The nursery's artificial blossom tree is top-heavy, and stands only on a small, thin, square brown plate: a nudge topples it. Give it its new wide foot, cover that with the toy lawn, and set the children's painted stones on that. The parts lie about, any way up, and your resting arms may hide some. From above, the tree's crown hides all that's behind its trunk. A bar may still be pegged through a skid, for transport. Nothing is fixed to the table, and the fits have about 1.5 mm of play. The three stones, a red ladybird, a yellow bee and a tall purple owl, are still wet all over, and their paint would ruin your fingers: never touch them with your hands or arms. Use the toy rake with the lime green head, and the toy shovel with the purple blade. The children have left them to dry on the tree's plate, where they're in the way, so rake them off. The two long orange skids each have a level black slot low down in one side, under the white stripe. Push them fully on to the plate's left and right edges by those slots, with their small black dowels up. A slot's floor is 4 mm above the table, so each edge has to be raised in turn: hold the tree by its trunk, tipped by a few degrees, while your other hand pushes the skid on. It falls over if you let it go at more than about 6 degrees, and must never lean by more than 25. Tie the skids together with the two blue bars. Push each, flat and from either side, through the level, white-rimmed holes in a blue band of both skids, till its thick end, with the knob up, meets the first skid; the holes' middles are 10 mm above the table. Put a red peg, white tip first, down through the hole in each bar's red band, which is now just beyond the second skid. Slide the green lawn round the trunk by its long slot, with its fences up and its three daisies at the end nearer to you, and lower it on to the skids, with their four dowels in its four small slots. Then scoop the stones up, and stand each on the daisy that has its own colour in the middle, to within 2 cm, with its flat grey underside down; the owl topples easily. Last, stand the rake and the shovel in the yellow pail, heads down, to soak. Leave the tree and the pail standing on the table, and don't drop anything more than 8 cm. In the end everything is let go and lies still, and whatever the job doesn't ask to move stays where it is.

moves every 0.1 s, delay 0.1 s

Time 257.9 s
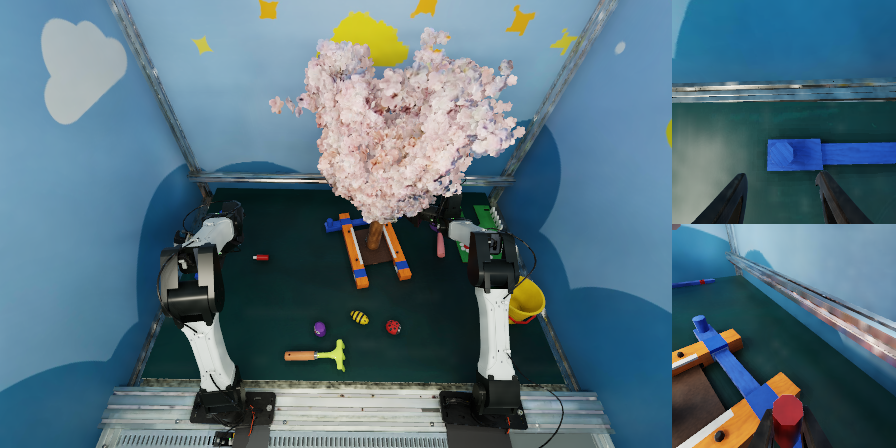C550 R555695436416523550551501586017 L397694375429571501500499600047

R489503505503500502490
R490499505504500501490
R491499505504500501490
R492500505504500501490
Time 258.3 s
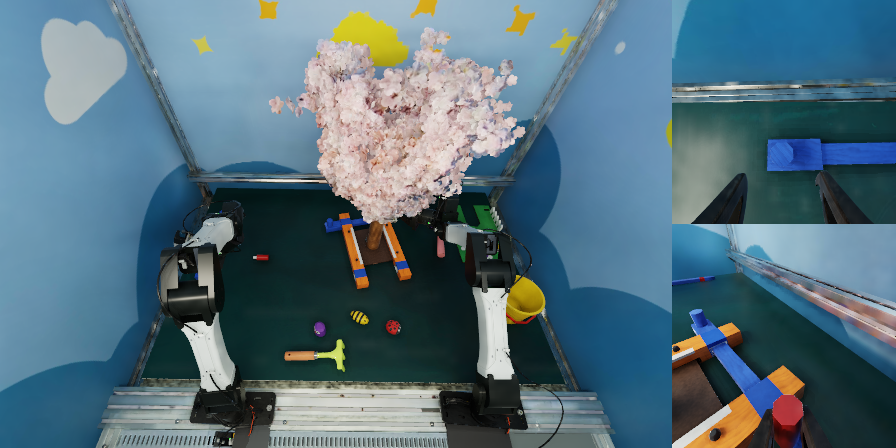C550 R554699436416522549551502586017 L397694375429571501500499600047

R493499505504500501490
R493497505504500501490
R493493505504500501490
R493493505504500501490
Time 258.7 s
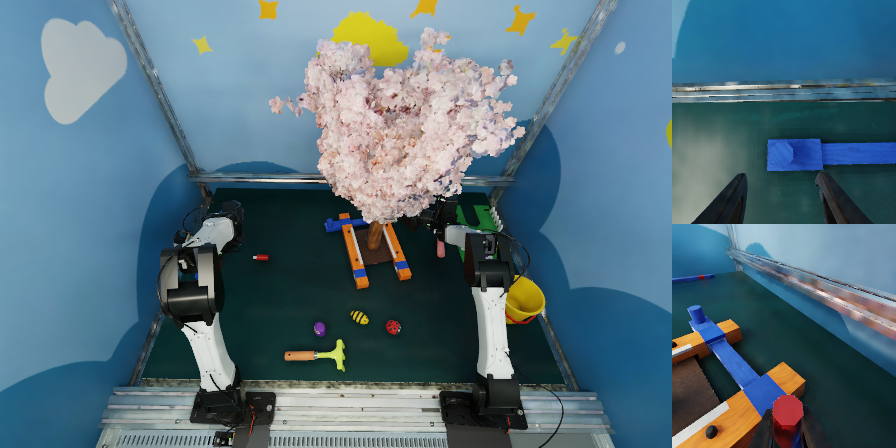C550 R554701436416522549551502586017 L397694375429571501500499600047

R493493505503500501490
R493493505503500501490
R493494504503500501490
R495495503
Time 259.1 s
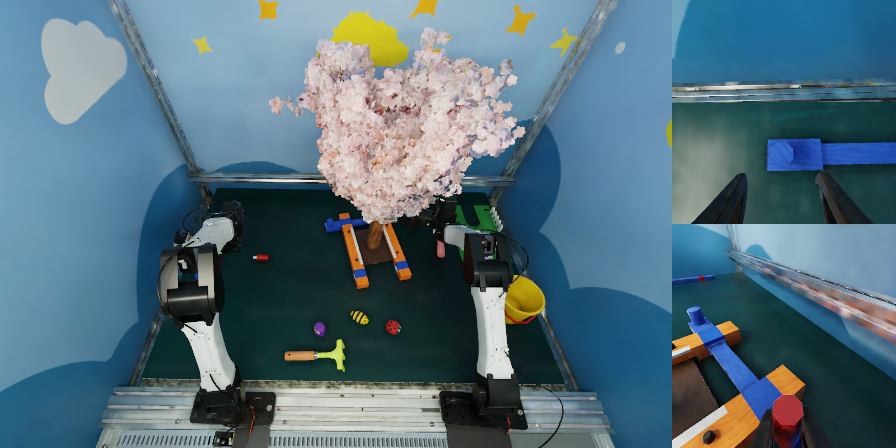C550 R553700437416521549551501586017 L397694375429571501500499600047

R498496502
R501498502
R502500502
R502500501
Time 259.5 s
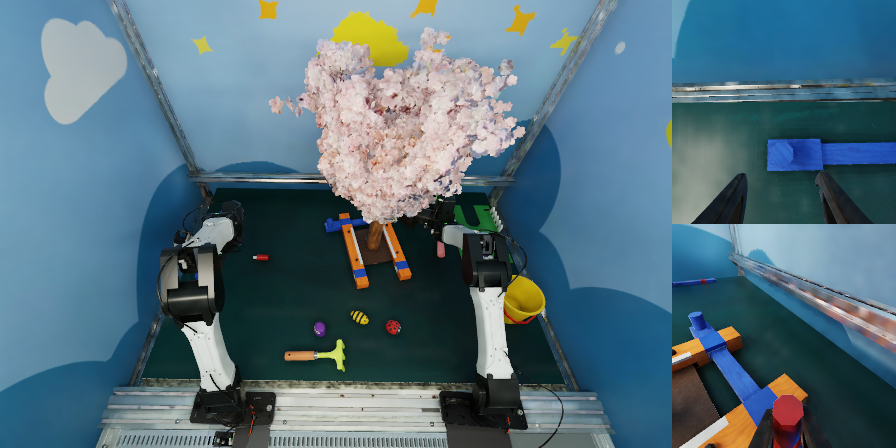C550 R552699437415520549550500586017 L397694375429571501500499600047

R502501501
R502501501
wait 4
R499502500
R498504500
R499505500
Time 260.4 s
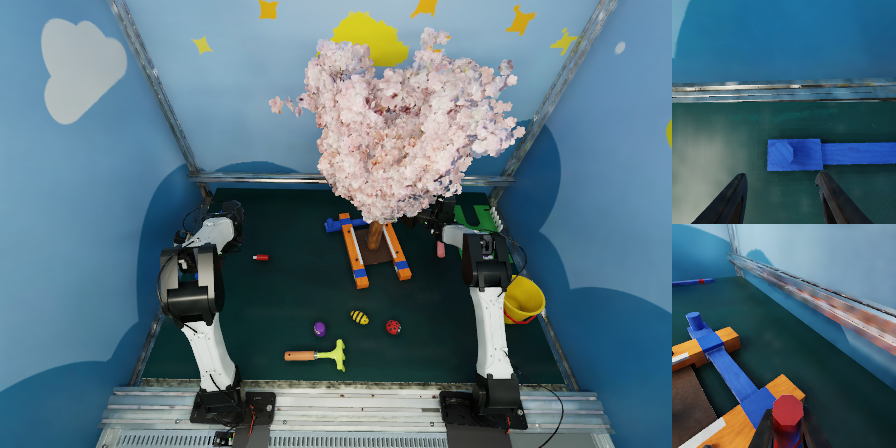C550 R552699438416520550551500586017 L397694375429571501500499600047

R500506500
R500506500
R500505501499500500490
R500505501
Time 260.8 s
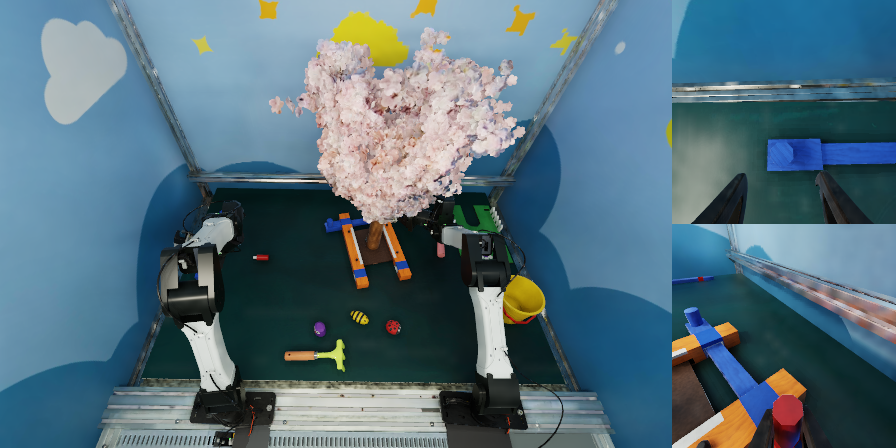C550 R552701438416520550551501586017 L397694375429571501500499600047

R500507501
R500509500
R501512500498500500490
R501511500
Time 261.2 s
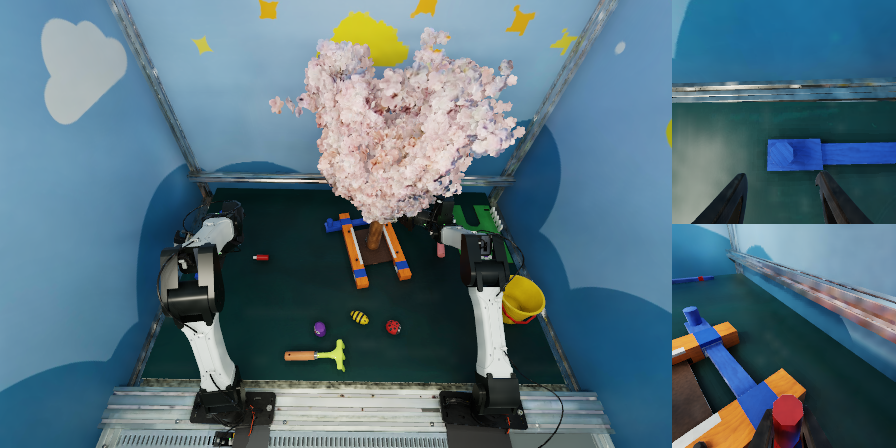C550 R552702438415520549551501586017 L397694375429571501500499600047

R501508500
R500502499
R500503499
R500503499
R500503499
R500503499
R500502499
R501502499
R501502499
R500503499
R500502499
R500502499
R500502499
R500502499
R500502499
R500502499
R500502499
R500502499
R500502499
R500502499
R500502499
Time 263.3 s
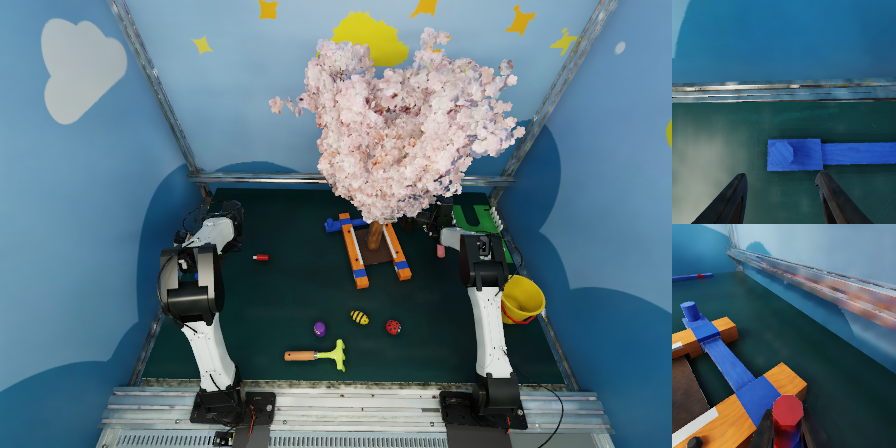C550 R552704438415520549551501586017 L397694375429571501500499600047

R500502499
R500502499
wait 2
R500501500
R500500500500500500490
R500500500500500500516
R500500500500500500516
R500500500500500500514
R500494501
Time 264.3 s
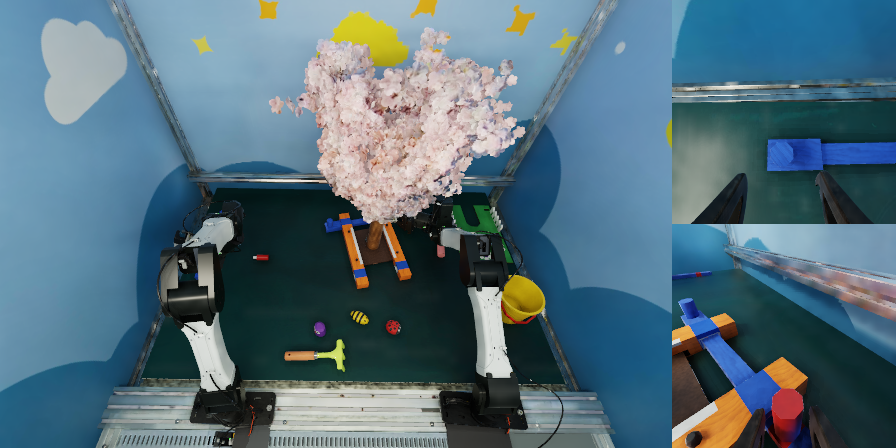C550 R552706438416522550551503586031 L397694375429571501500499600047

R500493502503499500500
R499493502504499500500
R499493502503499500500
R499493502503499500500
R500493502503499500500
R499493502503499500500
R499494501503499500500
R499495501
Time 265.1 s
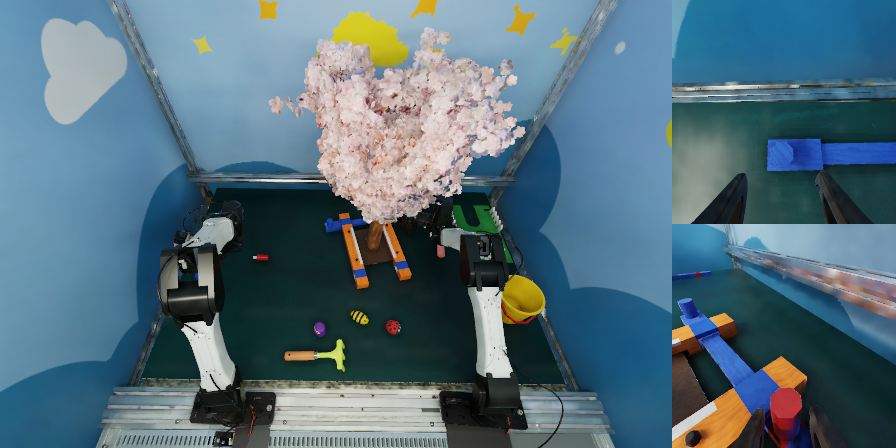C550 R552705438416522550551503586031 L397694375429571501500499600047

R500497500
R500497500
R499498500
hold
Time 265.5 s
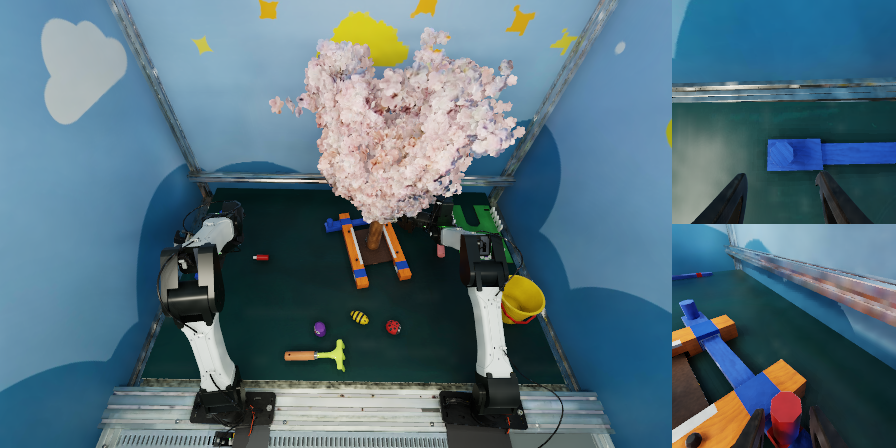C550 R552705438416521549551502586031 L397694375429571501500499600047

hold
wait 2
R508490496
R516480491
R523474481499502499500
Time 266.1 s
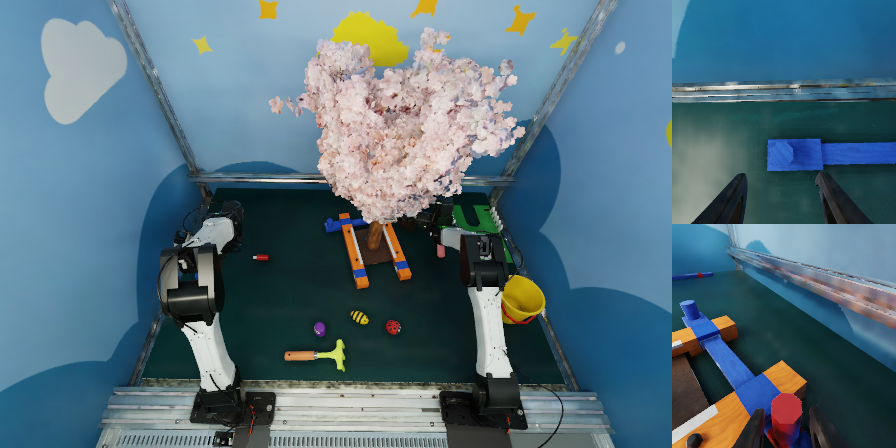C550 R552705438415521549550501586031 L397694375429571501500499600047

R530466474498504499500
R530462476500505498500
R528466473500506497500
R526478468497507497500
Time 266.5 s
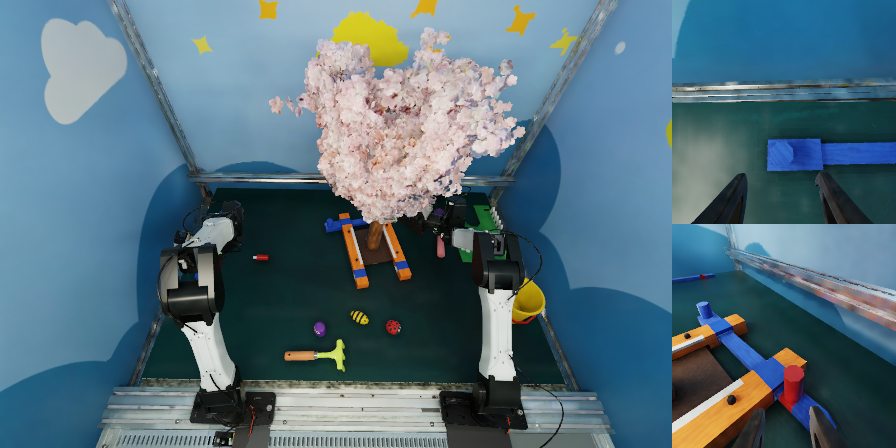C550 R560698431417523552554503584031 L397694375429571501500499600047

R526489463495508496500
R528491463495510495500
R530491464495511494500
R529489464495511494500
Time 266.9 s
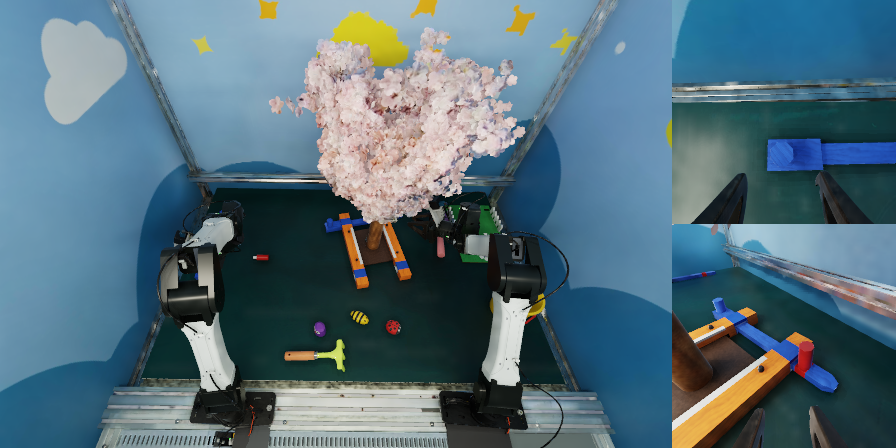C550 R567695419421528555559505581031 L397694375429571501500499600047

R527489463495512494500
R525491460494512494500
R524494459493513494500
R523494459493513493500
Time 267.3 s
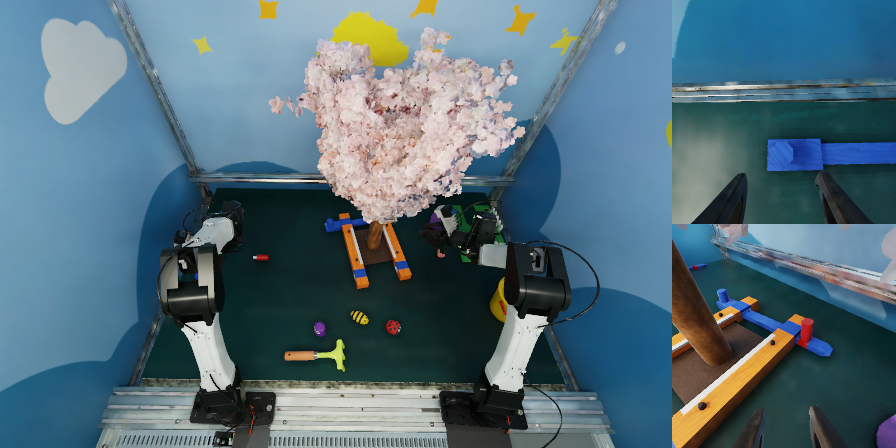C550 R575692407429534561566505575031 L397694375429571501500499600047

R522496457492514493500
R521497456492514493500
R519498455491514493500
R518499454491515493500
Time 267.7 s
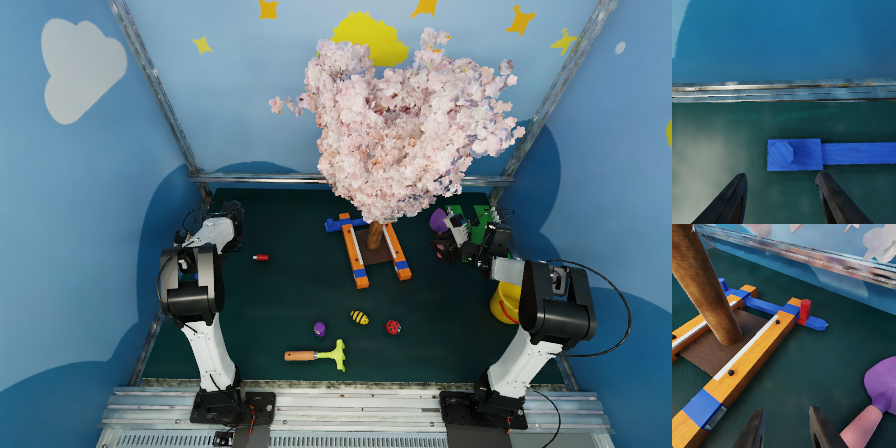C550 R580689394438541567575505566031 L397694375429571501500499600047

R515502463491513494500
R513503461490513494500
R512505458489514494500
R510507458489514495500
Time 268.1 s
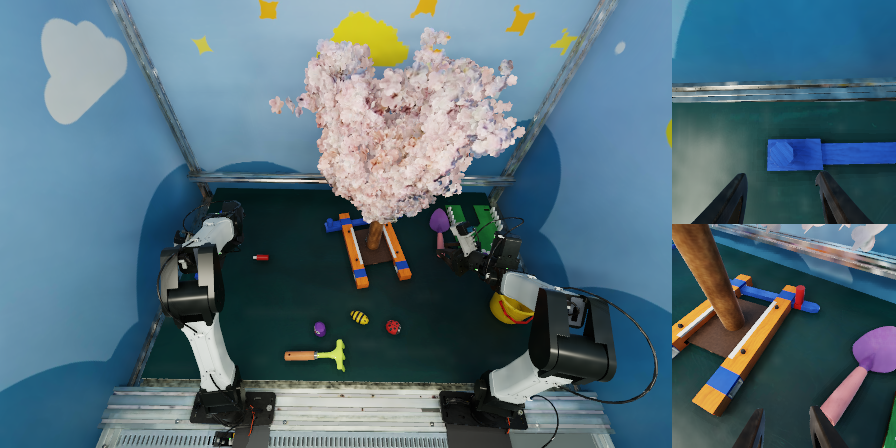C550 R583686382448547571581502558031 L397694375429571501500499600047

R507505457489515495500
R504506459488515496500
R502509459488514496500
R500510463488513497500
